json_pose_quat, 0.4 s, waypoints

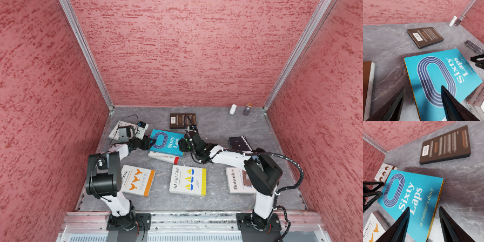R 377 47 99, 65 40 -64, 14 -90 -42, 53. L 407 242 89, 59 -59 -56, -53 -80 28, 66. Camera -139 71 925, 63 -1 -77, 0 -100 1
{"right": {"position": [0.377, 0.047, 0.099], "rotation": [0.227, -0.906, 0.010, -0.357], "gripper": 0.053}, "left": {"position": [0.407, 0.242, 0.089], "rotation": [0.252, 0.862, -0.192, 0.397], "gripper": 0.066}}

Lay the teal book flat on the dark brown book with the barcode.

{"right": {"position": [0.368, 0.045, 0.082], "rotation": [0.223, -0.915, 0.001, -0.336], "gripper": 0.052}, "left": {"position": [0.401, 0.241, 0.080], "rotation": [0.262, 0.866, -0.185, 0.384], "gripper": 0.067}}
